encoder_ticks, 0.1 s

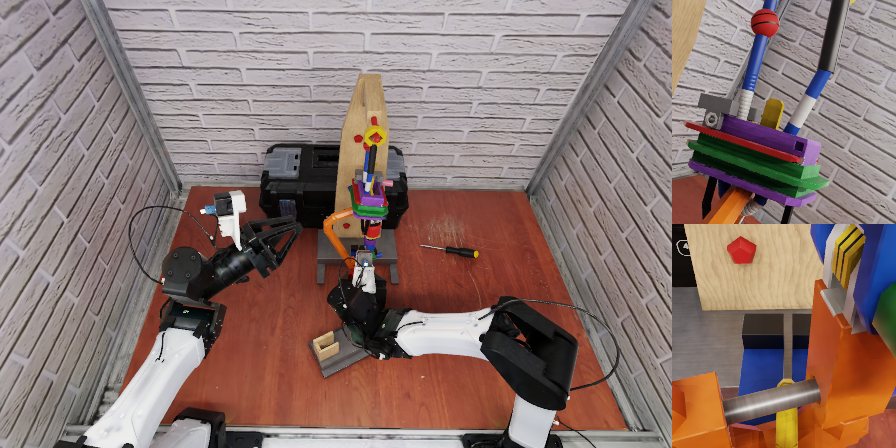R joints 58 106 58 11 51 32, 348 0 114, 92 0 -39, 0 -100 -1, 59. L joints -8 59 38 40 47 -42, 295 141 371, 54 -81 22, -79 -40 47, 39. Camera -116 65 887, 63 -1 -78, 1 -100 1
2713,3258,2704,2169,2632,2409,59,1962,2716,2475,2501,2582,1568,39

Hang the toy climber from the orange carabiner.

2714,3293,2694,2199,2634,2410,18,1962,2716,2475,2501,2582,1568,40
